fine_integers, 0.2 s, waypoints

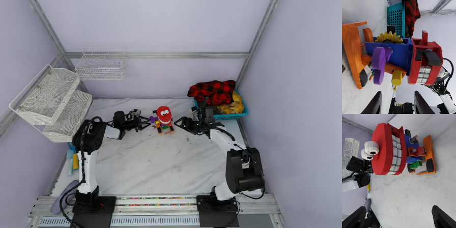R 368 -134 170, 39 75 -54, 14 -63 -77, 90. L 445 66 99, 23 -97 -9, 1 -9 100, 43. Camera -105 -70 883, 62 -1 -79, -1 -100 1
36823,-13397,17009,-21887,590,-5267,8999,44517,6551,9886,16557,1793,1881,4271

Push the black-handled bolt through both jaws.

37728,-12829,17749,-18031,2736,-5629,8955,46036,6528,9415,15558,2810,2804,4318
